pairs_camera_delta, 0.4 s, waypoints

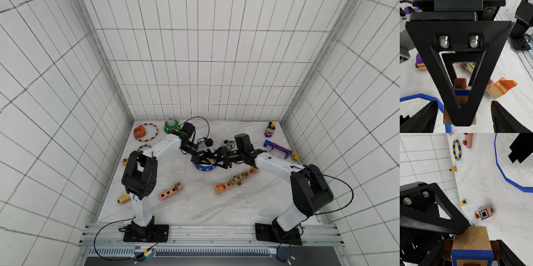R 67 139 838, -90 22 39, 42 70 57, 53. L 51 132 830, 82 49 29, -16 69 -71, 56. Camera 893, 0 -65 -76

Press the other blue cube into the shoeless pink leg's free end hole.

R: position x=+1 y=+2 z=+1 rotation rx=-0.3 ry=+0.1 rz=-0.1 grip=-41 | L: position x=+9 y=+7 z=+10 rotation rx=-0.6 ry=-0.6 rz=+0.0 grip=-1
